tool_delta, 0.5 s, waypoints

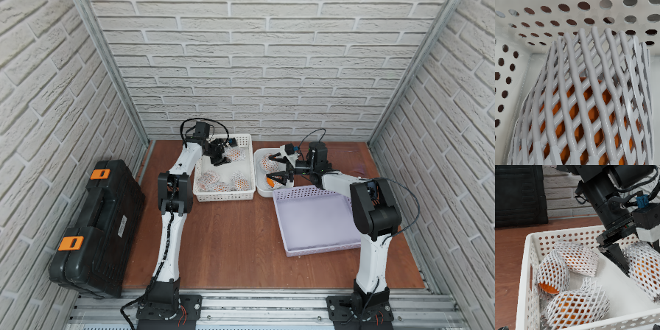R 94 728 582, -98 15 15, 16 2 99, 84. L -91 834 737, 59 71 39, 22 32 -92, 66. Camera 897, 0 78 63, 100 0 0

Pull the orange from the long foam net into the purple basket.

R502501519500501501499 L557507434503517517489
